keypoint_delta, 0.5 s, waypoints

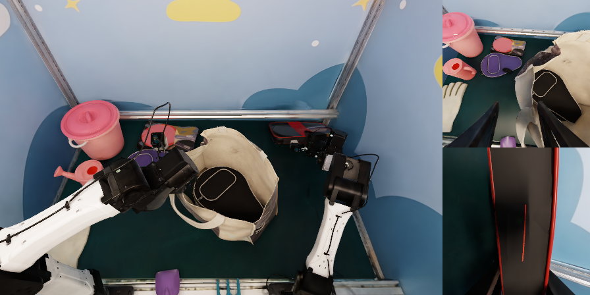R 387 815 731, -24 37 90, -1 -92 38, 41. L -142 568 374, -4 68 73, 100 -2 7, 62. Camera 879, 1 77 63, 100 -1 0

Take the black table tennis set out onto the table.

R486507510485490500488510492 L502489504496479517505485513
